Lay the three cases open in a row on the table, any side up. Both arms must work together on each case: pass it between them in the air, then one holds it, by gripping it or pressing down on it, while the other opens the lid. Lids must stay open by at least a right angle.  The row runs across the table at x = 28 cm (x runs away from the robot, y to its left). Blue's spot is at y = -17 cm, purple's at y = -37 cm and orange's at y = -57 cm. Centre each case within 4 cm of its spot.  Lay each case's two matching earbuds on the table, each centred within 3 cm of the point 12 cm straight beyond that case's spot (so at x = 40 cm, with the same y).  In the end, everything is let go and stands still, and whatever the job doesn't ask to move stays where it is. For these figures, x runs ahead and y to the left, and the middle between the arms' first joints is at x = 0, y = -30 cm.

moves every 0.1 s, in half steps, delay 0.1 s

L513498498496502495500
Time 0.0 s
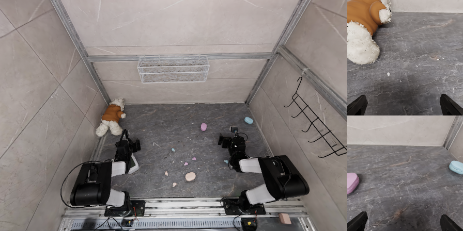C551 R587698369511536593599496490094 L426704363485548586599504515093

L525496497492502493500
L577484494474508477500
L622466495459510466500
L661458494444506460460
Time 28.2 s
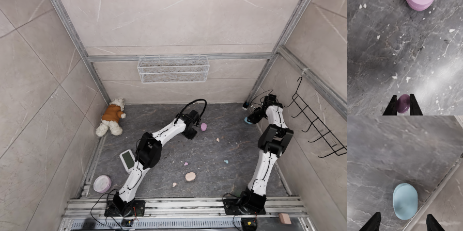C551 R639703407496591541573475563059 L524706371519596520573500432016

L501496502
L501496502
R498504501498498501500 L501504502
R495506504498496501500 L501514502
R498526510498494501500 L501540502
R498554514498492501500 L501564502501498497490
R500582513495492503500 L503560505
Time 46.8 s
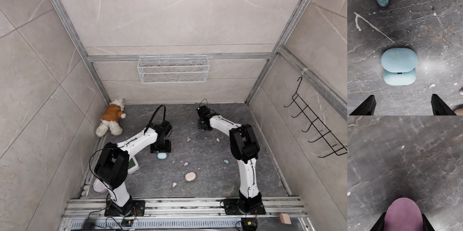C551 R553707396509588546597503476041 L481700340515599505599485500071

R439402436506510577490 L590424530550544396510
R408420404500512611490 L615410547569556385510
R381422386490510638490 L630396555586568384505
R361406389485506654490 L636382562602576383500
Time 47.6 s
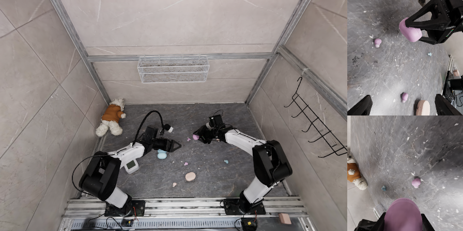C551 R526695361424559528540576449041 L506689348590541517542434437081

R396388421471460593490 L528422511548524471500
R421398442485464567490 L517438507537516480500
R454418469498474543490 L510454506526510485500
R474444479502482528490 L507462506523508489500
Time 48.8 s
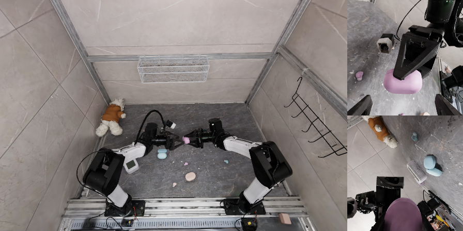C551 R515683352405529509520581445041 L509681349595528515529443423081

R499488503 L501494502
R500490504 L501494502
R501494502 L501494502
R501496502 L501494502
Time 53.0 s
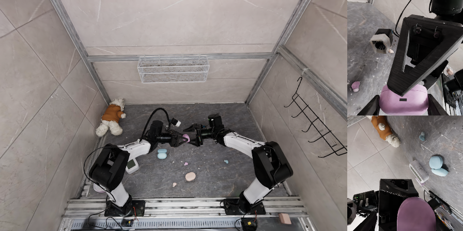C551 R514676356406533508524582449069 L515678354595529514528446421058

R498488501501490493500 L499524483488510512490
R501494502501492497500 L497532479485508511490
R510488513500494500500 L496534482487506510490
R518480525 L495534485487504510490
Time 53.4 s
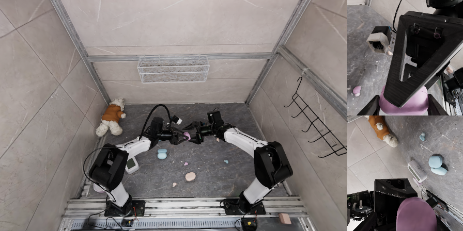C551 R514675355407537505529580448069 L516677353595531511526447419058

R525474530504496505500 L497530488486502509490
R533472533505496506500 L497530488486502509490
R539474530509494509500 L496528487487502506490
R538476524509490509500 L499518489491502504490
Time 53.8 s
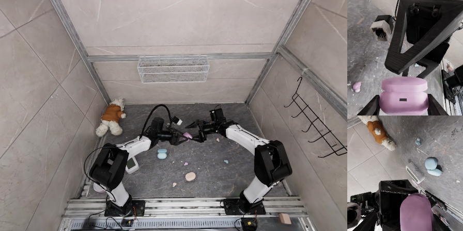C551 R521670361408537509528582450070 L515684352593537507529442424058

R541512498513490498500 L501492497500498500490
R544536481518490487500 L504478503502496499490
R571560462545484465500 L514494498480482518490
R596578441569478445500 L523508493460468537490
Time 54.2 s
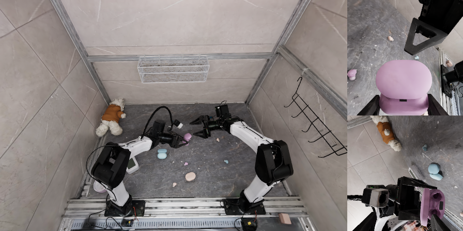C551 R526672361409540510533586461070 L515687349591542505532439428058

R623590428584466425468 L534522488443450567490
R635596425591452412468 L537532489437434587490
R639606425584434402483 L528556489444422606490
R643618419574420394500 L509584482452412623490
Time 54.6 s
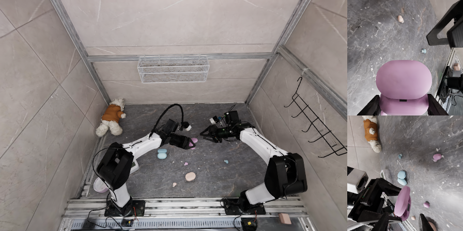C551 R544681352425563522566575508038 L527689344568573503566440454058

R646620415558404390500 L489592481474414623490
R649618409545392390500 L473580486495422620490
R648610407528380396500 L457546498509440589490
R647606404513374401500 L452516512515454559490
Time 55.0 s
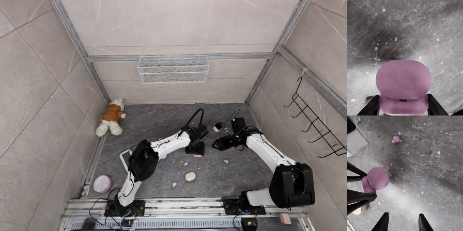C551 R565695344456588520577525558038 L535705337516598505597485480058

R619586415500392420500 L450492520515466535490
R593568425489410439500 L462480531515474517490
R558544441486442460500 L482480531512482507490
R535532452484466476500 L489486528511486504490
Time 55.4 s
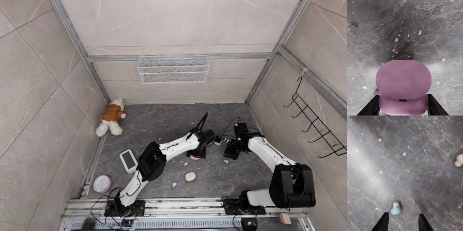C551 R579703338481597513547497588038 L529705336501600509599500489058

R521528455481482487500 L493486528511488499490
R515524457480490492500 L495486527511488499490
R512522459480496494500 L496488524510490498490
R511522457480498494500 L501488520507492497490
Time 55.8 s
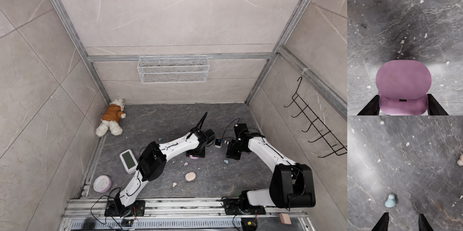C551 R580704337485598511541496591038 L528705338499599512600502493058

R509522463480500496500 L502490513505496497490
R506518471486500498500 L505492506
R503510483491502500500 L505494502
R501504493 L504496500
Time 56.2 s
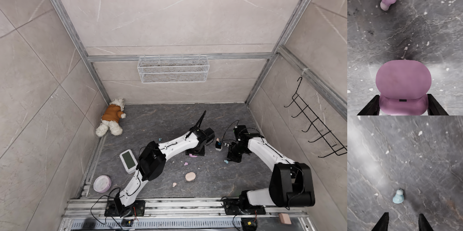C551 R581706333487599505540501591038 L528704339499599513600501495058

L504496498
L504496498
L502498499
L502498499
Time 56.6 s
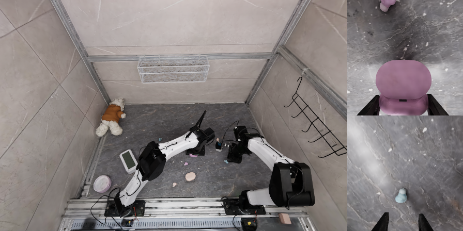C551 R582706332487599504541502591038 L528704340500599514600501495058

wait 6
R494508501500510500500 L501506497
R490518498500522500500 L501514497
R489548496500526500500 L499540498503502501490
R488572494500526500500 L496566497
R492566502502518499500 L491568495503502505490
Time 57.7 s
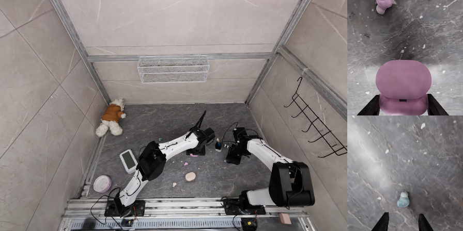C551 R581712330487599503550505586038 L529708340501599514600500495058

R495548513506510499500 L496550500
R498520523511504499500 L501532502
R498508519511502499500 L497524499
R498506514508500498500 L493524494501502506490
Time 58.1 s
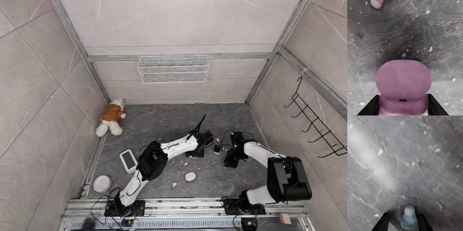C551 R580717329487599502554506584038 L529711341502599516600499495058

R498506514508500498500 L489524492499502507490
R498506514508498498500 L489524492499502507514
R498506514508498498500 L489524490497502508514
R498506514508498498470 L491522491499502507511
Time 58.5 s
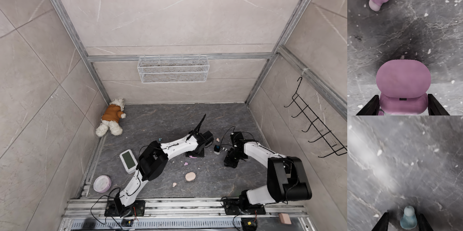C551 R580717330487599503555505583031 L529712340501599517600500495071

R498506514508498498470 L494516492
R497506508505498497485 L495496494
R497506504504498498493 L496474497
R499484503502498499493 L498432501
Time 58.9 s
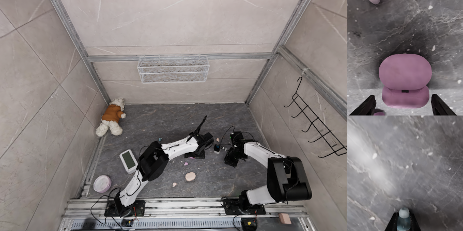C551 R580717331487599505554503584016 L528712339499599516600502494071

R498464501502498499493 L502396504
R499420503 L480404505
R498378505 L450436502498498501500
R479388512506500499490 L385466501496496502500
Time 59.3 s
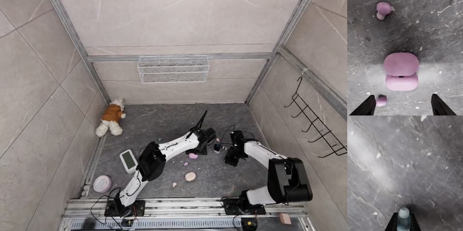C551 R580707334487599509554500584016 L526704339498599516600503493071

R461424506 L346464511500494496500
R412466506498504501490 L323452529509492487468
R377476525503510501490 L332444542516494477468
R348478553511516504490 L343450542520500477483
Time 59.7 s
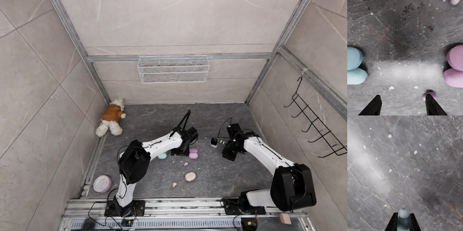C551 R564702336487599508550500586016 L494701341496599515600504500040

R338476573516522506490 L345462538520502482500
R334478584520526510490 L343470537520504486500
R331480587522528514490 L340470536521506488500
R328482586521526517490 L338470537523508491500
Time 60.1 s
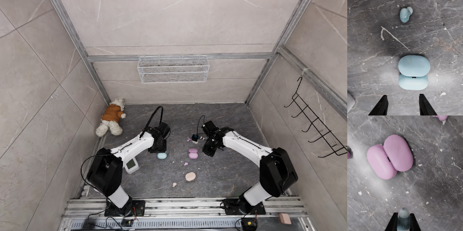C551 R536702345485598514554496584016 L463699344498598521600501506040

R327484589520524519490 L340470536523510493500
R327488587518524525490 L367472532522512496500
R326492585517522525490 L390474530521514499500
R324496582516520528490 L443476525519516498500
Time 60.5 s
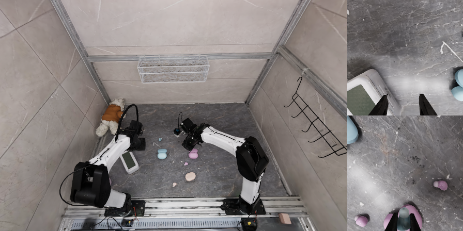C551 R512704355478595520560497580016 L440698347496596526600502509040

R320496583514518529490 L479478521516514497500
R346494571511514528490 L504478518513512494500
R370492562510512526490 L507478514513508494500
R423486539507510519490 L507478514512504492500
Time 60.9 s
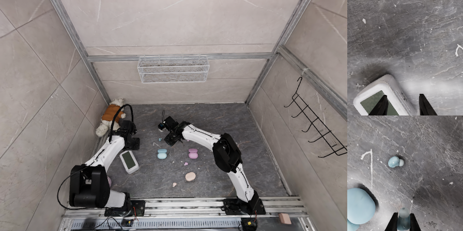C551 R487708366469592526564500577016 L437698348496596528600503503040

R455478526506508513490 L507478514512502492500
R476474516504506509490 L506478513512502492500
R482472513506504508490 L506478513511502495500
R485476510505502506490 L503480512511500495500
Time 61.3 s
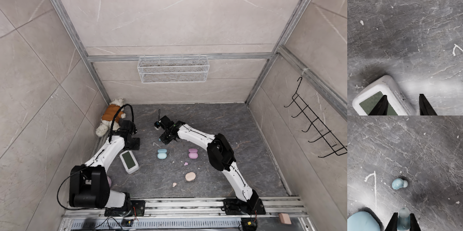C551 R483708368467590528567502574016 L437697348498595530600501502040

R488480508504500505490 L502488508507500497500
R488480508504500505490 L501494506
R486482509504500505490
R487482506504500505490
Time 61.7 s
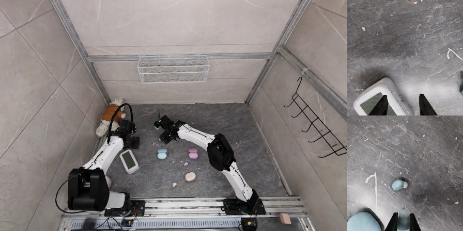C551 R482706369466590528567502574016 L438695349500594533600499502040

R491488504
R496496502
R497498504
R499498503
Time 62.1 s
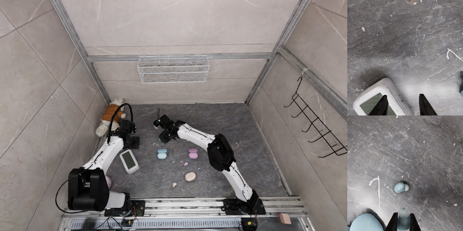C551 R481705369465589529567502574016 L438695349500594533600499502040

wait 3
R499510503
R499518503
R497546504
R499574503
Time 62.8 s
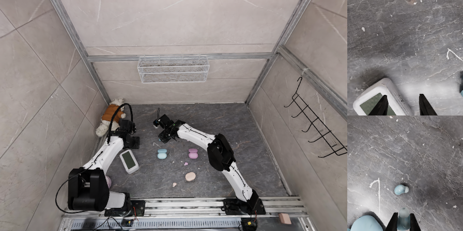C551 R480707370464588530567502574016 L438695349500594533600499502040

R503578501
R504568498
R500536500
R501514502
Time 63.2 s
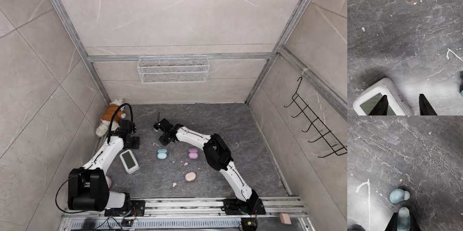C551 R480715370465589529567502574016 L438695349500594533600499502040

R501506502
R504508498
R507510497497500499514
R507512497497500499511
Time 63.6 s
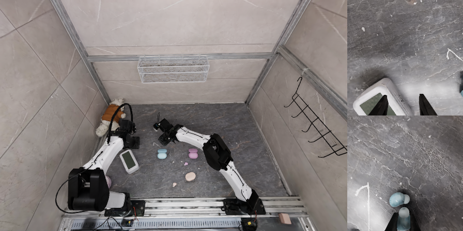C551 R479715370464588530567502574017 L438695349500594533600499502040

R506512495497500499508
R505508497
R504482498
R501458502
